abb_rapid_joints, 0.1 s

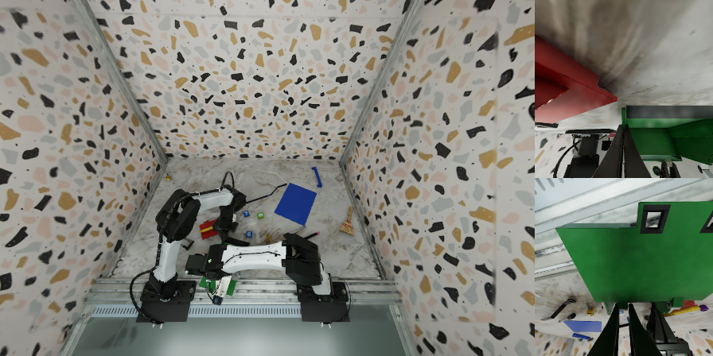R joints 86 113 90 -68 14 -80, 70 59 77, 25 -6 -97, 24 97 1, 12. L joints -38 122 83 -80 11 -19, 201 115 25, -48 13 -87, -25 -97 0, 4. Camera -133 -52 872, 64 -3 -76, 0 -100 4
T_ROB_R: MoveAbsJ [85.7,113.4,90.0,-68.2,14.3,-80.3], vmax, fine, tool0;
T_ROB_R: g_MoveTo 11.9;
T_ROB_L: MoveAbsJ [-37.5,121.6,82.9,-79.6,10.7,-19.4], vmax, fine, tool0;
T_ROB_L: g_MoveTo 3.7;

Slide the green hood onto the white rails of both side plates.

T_ROB_R: MoveAbsJ [85.2,113.5,88.6,-67.0,14.3,-80.3], vmax, fine, tool0;
T_ROB_R: g_MoveTo 0.0;
T_ROB_L: g_MoveTo 0.0;
